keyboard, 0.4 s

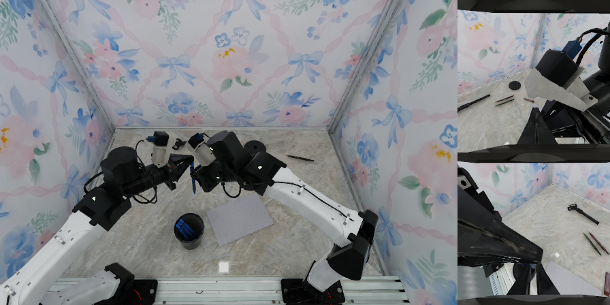R -92 572 381, -71 62 34, 57 22 79, 9. L -102 520 396, 78 18 61, 63 -21 -75, 0. Camera 888, 1 78 63, 100 -1 0

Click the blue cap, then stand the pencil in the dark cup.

R> x9 L> d3 f9 w1
